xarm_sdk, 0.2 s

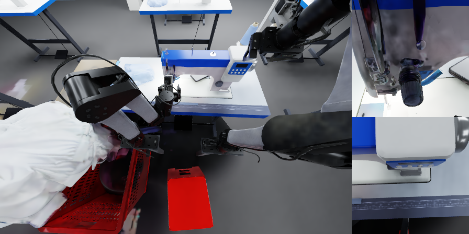R 272 -269 317, 46 -2 -89, -3 -100 0, 92. L 305 63 119, 99 -7 -14, -7 -100 0, 73. Camera -84 -2 561, 40 6 -91, 7 -100 -3
right.set_servo_cartesian([272.3, -269.2, 317.5, 179.8, -27.5, -1.6])
right.set_gripper_position(850)
left.set_servo_cartesian([304.9, 63.5, 119.3, -178.9, -82.2, -5.2])
left.set_gripper_position(677)

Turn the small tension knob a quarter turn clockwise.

right.set_servo_cartesian([272.2, -269.1, 317.6, 179.8, -27.6, -1.6])
left.set_servo_cartesian([318.1, 57.6, 125.5, -182.3, -84.4, 0.7])
left.set_gripper_position(681)
